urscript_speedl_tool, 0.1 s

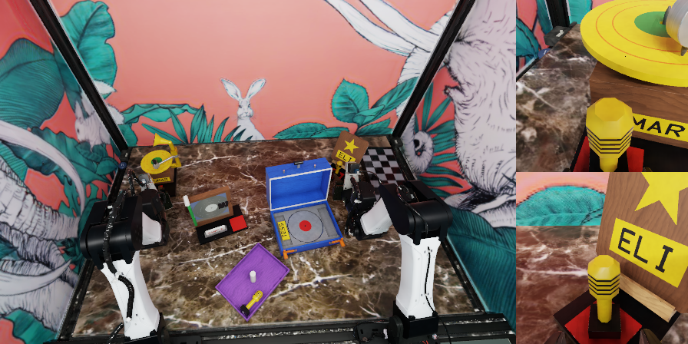R 292 773 603, -5 21 98, 100 0 5, 41. L -380 784 554, -37 33 87, 92 1 39, 42. Camera 827, -1 78 63, 100 1 0

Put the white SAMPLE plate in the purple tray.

speedl(in_tool([0.000, 0.000, 0.000, 0.00, 0.00, 0.00]), a=5) # right
rq_move(143) # right
speedl(in_tool([0.012, 0.004, -0.066, 0.00, 0.00, 0.00]), a=5) # left
rq_move(144) # left
